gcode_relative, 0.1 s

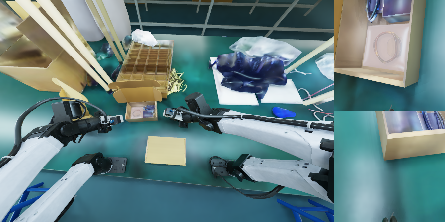R 233 -17 56, 15 69 -70, 99 -10 11, 0. L 224 270 81, 49 -45 -74, -87 -19 -45, 0. Camera 66 4 554, 39 1 -92, 2 -100 -1

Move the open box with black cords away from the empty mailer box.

T1 G91 G1 X3.7 Y3.9 Z-1.9 A-0.1 B-0.2 C0.2 S0.4
T2 G91 G1 X1.5 Y0.2 Z-4.2 A-0.2 B0.5 C0.3 S0.0
